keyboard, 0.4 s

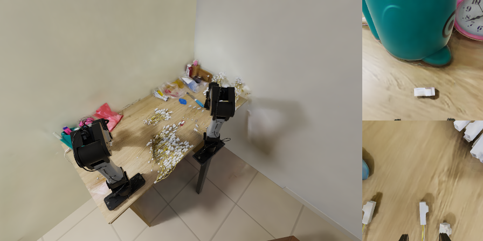R 218 767 788, 17 89 43, 94 -1 -35, 27. L -507 769 516, -69 66 30, 41 1 91, 38. Camera 829, 0 75 66, 100 0 0

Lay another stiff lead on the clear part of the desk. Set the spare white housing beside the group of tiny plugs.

R> d3 f34 w2 k2 L> a15 f35 w3 k1 q1 l1
